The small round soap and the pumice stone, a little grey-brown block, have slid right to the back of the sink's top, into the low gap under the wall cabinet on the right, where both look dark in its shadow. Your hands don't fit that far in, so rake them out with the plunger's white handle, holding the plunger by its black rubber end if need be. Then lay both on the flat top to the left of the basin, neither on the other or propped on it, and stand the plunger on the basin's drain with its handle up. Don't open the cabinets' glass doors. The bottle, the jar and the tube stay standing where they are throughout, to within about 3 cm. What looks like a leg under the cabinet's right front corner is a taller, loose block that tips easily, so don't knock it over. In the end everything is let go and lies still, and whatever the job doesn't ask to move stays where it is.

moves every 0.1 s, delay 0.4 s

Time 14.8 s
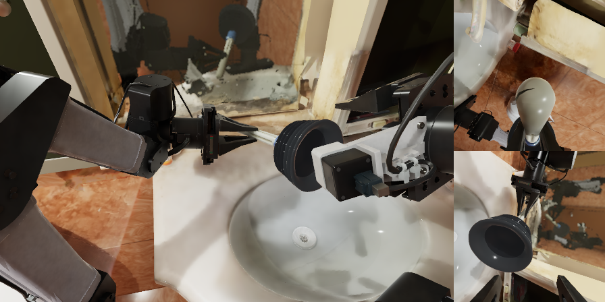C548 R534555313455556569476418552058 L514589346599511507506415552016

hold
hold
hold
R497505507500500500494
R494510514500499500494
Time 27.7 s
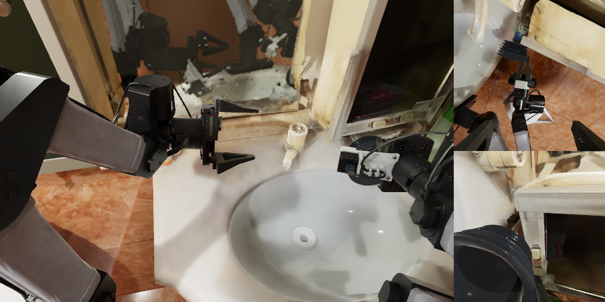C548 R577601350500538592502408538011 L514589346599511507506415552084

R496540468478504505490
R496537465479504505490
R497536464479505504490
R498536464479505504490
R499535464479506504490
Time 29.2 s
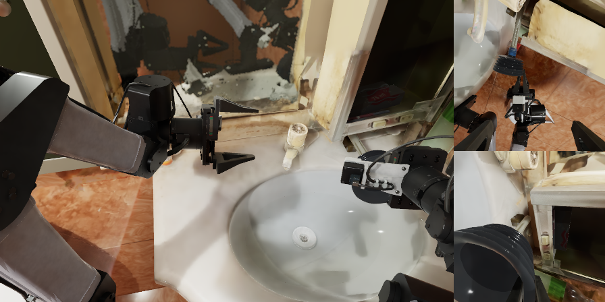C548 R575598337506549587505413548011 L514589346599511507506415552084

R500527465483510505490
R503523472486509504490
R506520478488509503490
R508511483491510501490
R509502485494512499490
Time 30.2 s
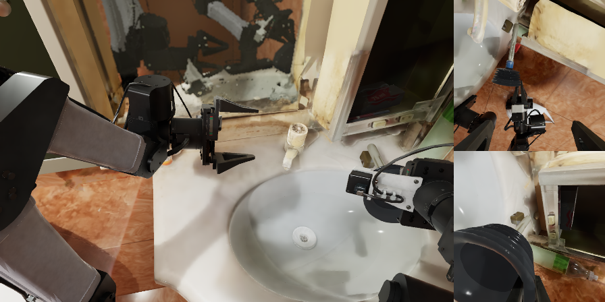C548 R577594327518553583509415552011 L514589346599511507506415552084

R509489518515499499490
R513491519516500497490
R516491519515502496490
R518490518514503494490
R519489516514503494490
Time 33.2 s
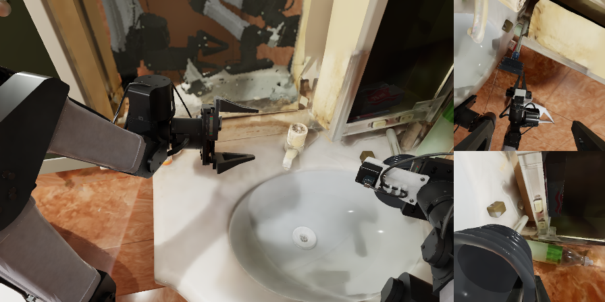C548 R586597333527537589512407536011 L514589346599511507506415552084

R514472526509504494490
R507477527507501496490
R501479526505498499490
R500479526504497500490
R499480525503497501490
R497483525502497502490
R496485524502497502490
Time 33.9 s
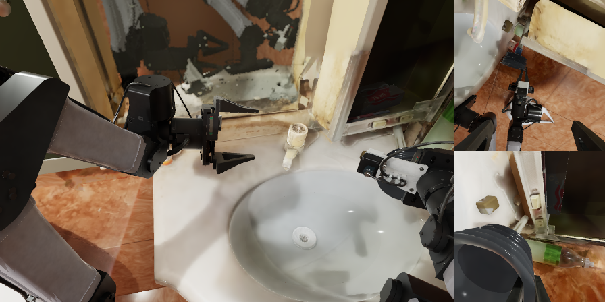C548 R590597339531537588510407536011 L514589346599511507506415552084

R497486523502497502490
R498486523502497502490
R499485523503497502490
R498484524503497501490
R498486524502497501490
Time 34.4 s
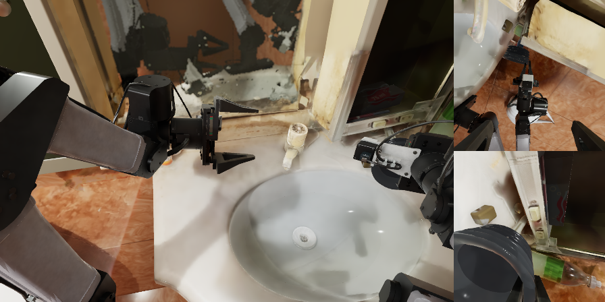C548 R590598346526543586511410542011 L514589346599511507506415552084

R496495513498498503490
R496504503494500504490
R496510497489500505490
R495517496484500506490
R495517499483500507490
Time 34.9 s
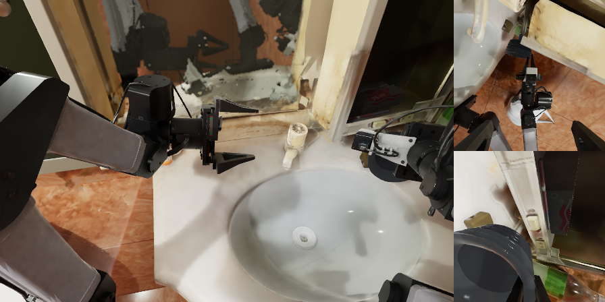C548 R590599352523547585511412546011 L514589346599511507506415552084

R495520499482500507490
R494523497481500507490
R493525495479500507490
R492526494479500507490
R492527494479500508490
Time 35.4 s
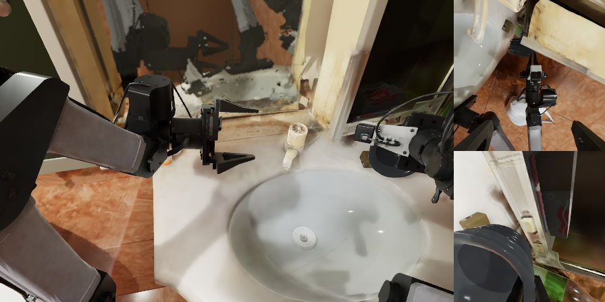C548 R591598355522552583513414550011 L514589346599511507506415552084

R493522496485499506490
R493516498491499505490
R491519487491500505490
R490521478490501505490
R490522471489501505490
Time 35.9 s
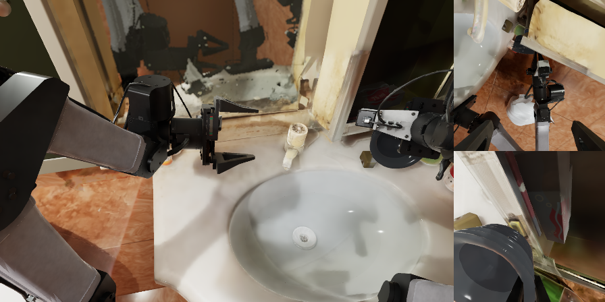C548 R593596360521558579514419556011 L514589346599511507506415552084

R489523465489502505490
R489524463489502506490
R490526462488503506490
R492526462488504506490
R492527461488504506490
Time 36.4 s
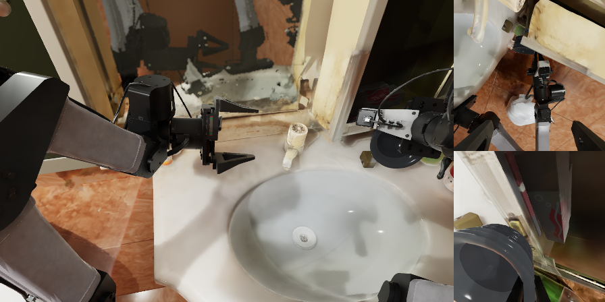C548 R592595359521558578514419556011 L514589346599511507506415552084

R493527461488505506490
R493527461488505506490
R493528461488505506490
R493528461488506506490
R493529462488506506490
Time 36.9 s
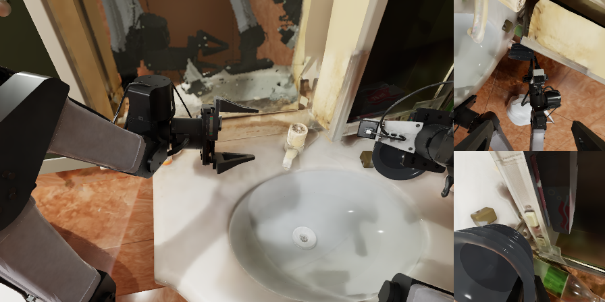C548 R591596351523558578515419556011 L514589346599511507506415552084

R492529462487506507490
R492530462487506507490
R492530461487506507490
R491531461487506507490
R491532461487506508490
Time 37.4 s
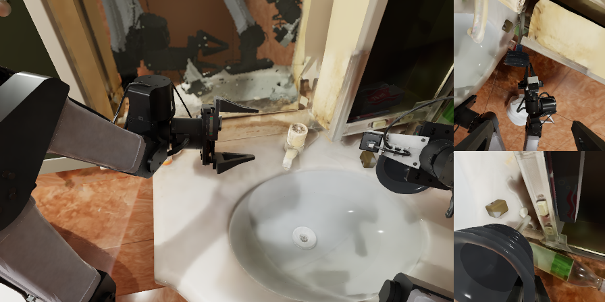C548 R590596343527558577517419555011 L514589346599511507506415552084

R491531462487506508490
R491530463488506508490
R490527473490504507490
R490518484494501506490
R489510484494501506490
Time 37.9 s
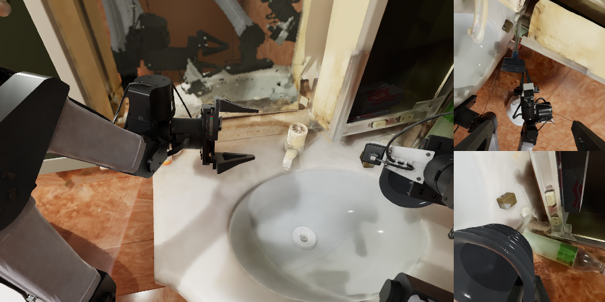C548 R590596335530558576520419555011 L514589346599511507506415552084

R488502481495500506490
R491482485501501503490
R495463492508501499490
R497466498508500499490
R497477499506500500490
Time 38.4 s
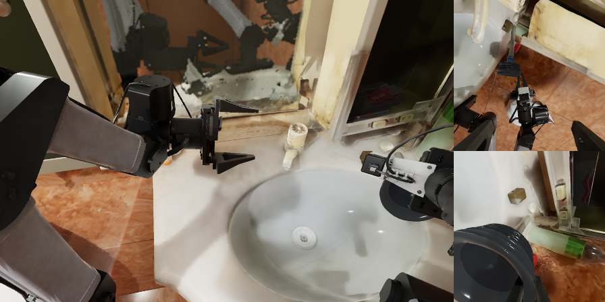C548 R589598330532560574522420555011 L514589346599511507506415552084

R496490498503500502490
R496495498
R496495498
R495496498
R495496499
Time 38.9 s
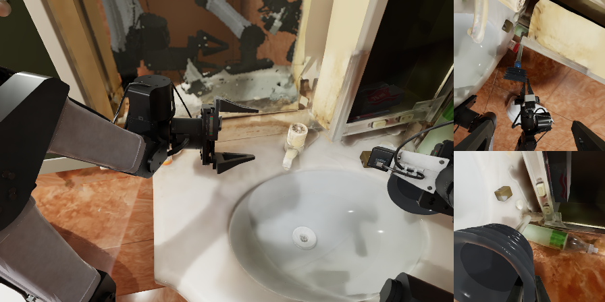C548 R588589328535553577520415549011 L514589346599511507506415552084

R495496499
R496497500
R497499501
R498500501
hold
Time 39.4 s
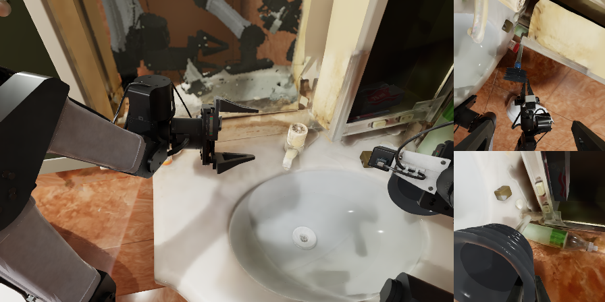C548 R588589327535553577521415549011 L514589346599511507506415552084

hold
hold
hold
R501492513504497499490
R501485527508493499490
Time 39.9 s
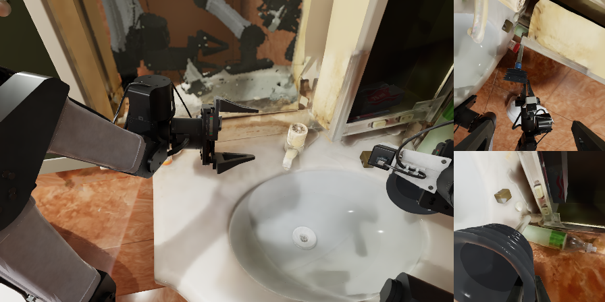C548 R587588327533553578522415548011 L514589346599511507506415552084

R502484528509493498490
R506487527507496497490
R509491523505498496490
R511495522503500496490
R510498522502500495490
R507498522503499495490
R506498521503499495490
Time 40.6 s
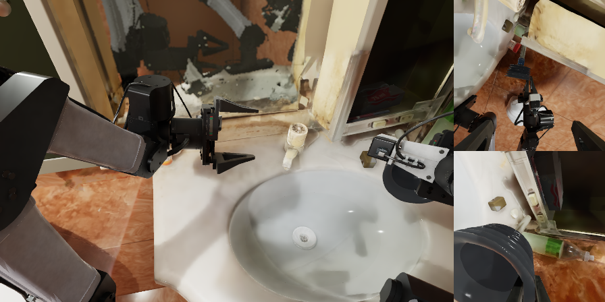C548 R588588333529552581522414547011 L514589346599511507506415552084

R505501512501500496490
R504505505498501497490
R506506504500502497490
R508508507501502496490
R508515508500502496490
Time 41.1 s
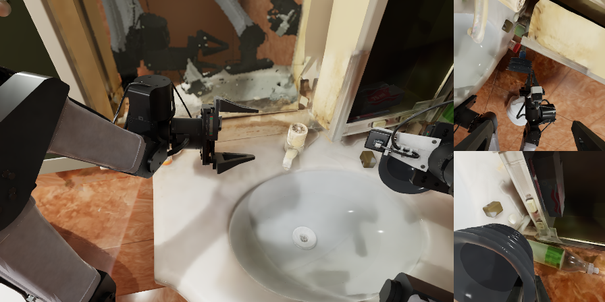C548 R588590339526553581521415549011 L514589346599511507506415552084

R508523506499502497490
R502536495491501501490
R497541485486501503490
R496535478486502503490
R494534471486502503490
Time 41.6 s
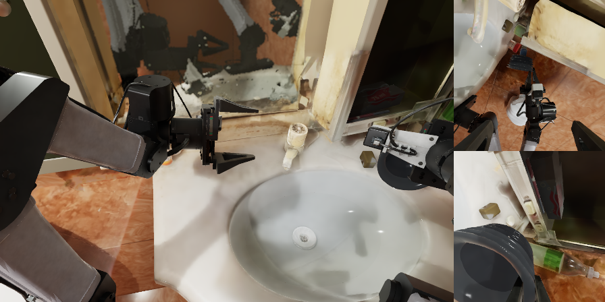C548 R589591341525553581520415549011 L514589346599511507506415552084

R494533467486502504490
R494534465486503504490
R494535466487503504490
R493536466487502504490
R494535467487502504490
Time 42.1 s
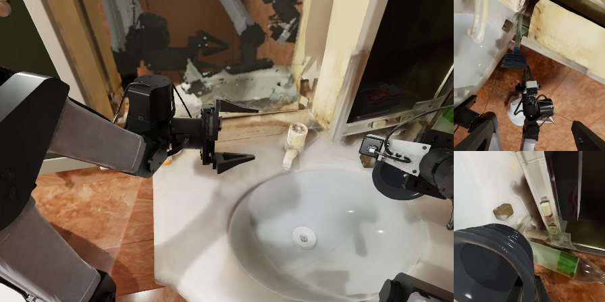C548 R588597339524558578523419553011 L514589346599511507506415552084

R495534469488502504490
R497533475488502503490
R498531481489502502490
R495522481488501504490
R493515478486500505490
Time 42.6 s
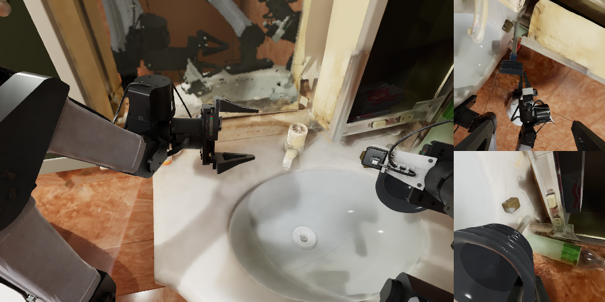C548 R588596332527558577524419553011 L514589346599511507506415552084

R496503482490501503490
R498494489494501500490
R502486497500500497490
R505477502504501495490
R506480503504501495490
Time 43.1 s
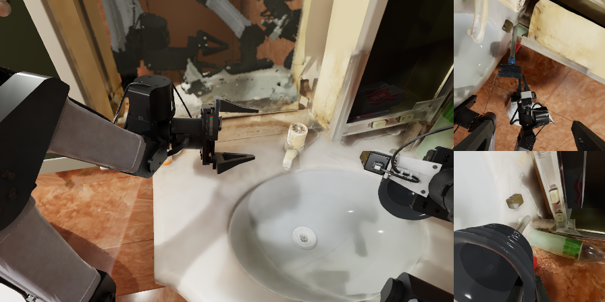C548 R587595329528559576526420554011 L514589346599511507506415552084

R505489501502500496490
R504497500500501497490
R503500500
R503500500
R504500499
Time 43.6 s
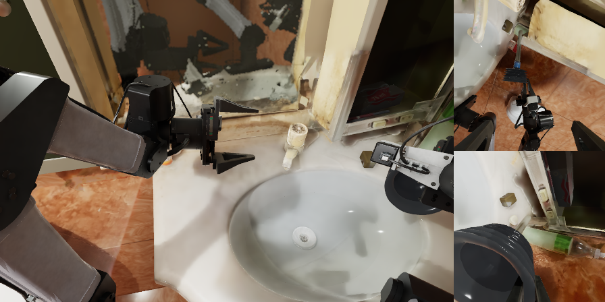C548 R587589328529558577525418552011 L514589346599511507506415552084

R504500499
R503500500
R503500500
R503500500
R502499500
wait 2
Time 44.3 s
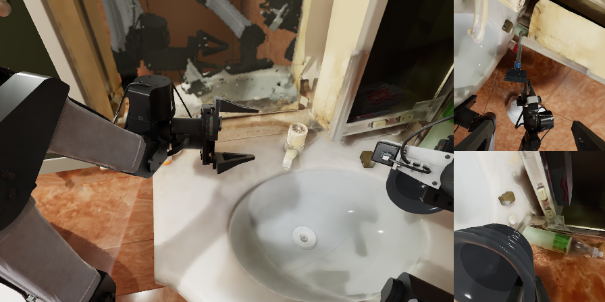C548 R588589328530558576524418552011 L514589346599511507506415552084

hold
hold
R493498488495499502490
R485496476489498505490
R477496464483498507490
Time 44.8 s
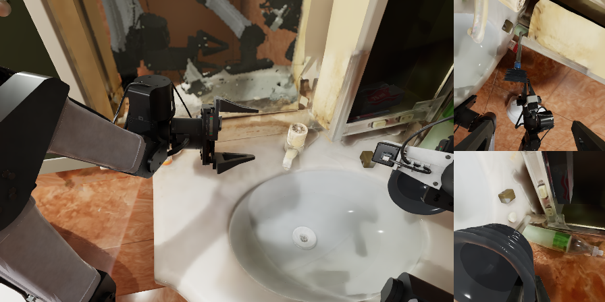C548 R588589328531558576524418553011 L514589346599511507506415552084

R472501457478497510490
R465501454477493509490
R459496454477489507490
R458491467482484504490
R462489479487482501490
R465494487490482501490
